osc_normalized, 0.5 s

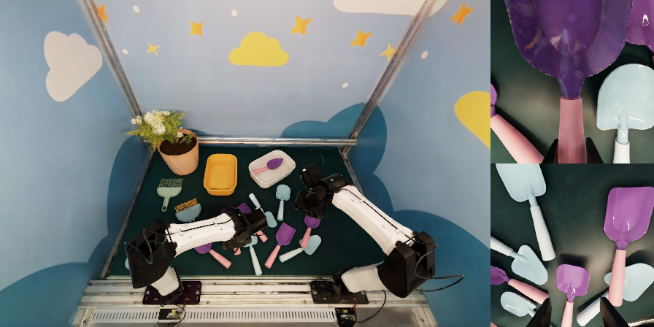R 263 -187 148, 18 9 -98, -46 -88 -16, 44. L 170 84 65, 20 6 -98, 25 -97 -1, 22. Camera -116 70 872, 65 -3 -76, 0 -100 3

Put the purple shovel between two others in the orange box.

[0.000, 0.000, 0.000, 0.000, 0.000, 0.000, 0.03, 0.211, 0.050, 0.168, -0.006, -0.005, -0.051, 0.84]
